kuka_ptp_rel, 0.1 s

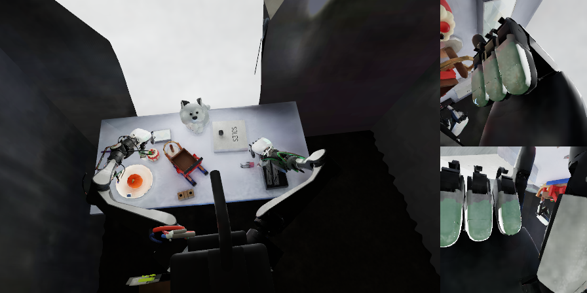R joints -65 -45 55 2 37 -49, 386 -231 54, -22 53 -82, -92 -39 -1, 39, tips 29 99 70, 35 37 77, 15 70 -3, 30 67 -19, 44 66 -31. L joints 42 -53 90 52 -27 -7, 492 345 79, -11 -14 -98, 95 -31 -6, 82, tips 3 -129 86, 3 -23 91, 16 -80 19, 36 -79 13, 54 -79 7. Camera -182 -5 1281, 48 -3 -88, -9 -100 -1

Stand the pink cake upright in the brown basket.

R: PTP_REL {A1 0.12, A2 -0.05, A3 -0.14, A4 0.41, A5 -0.14, A6 -0.76}
R: GRIP(38.6)
L: PTP_REL {A1 2.26, A2 -1.56, A3 1.32, A4 -4.02, A5 -1.31, A6 3.02}
L: GRIP(86.6)
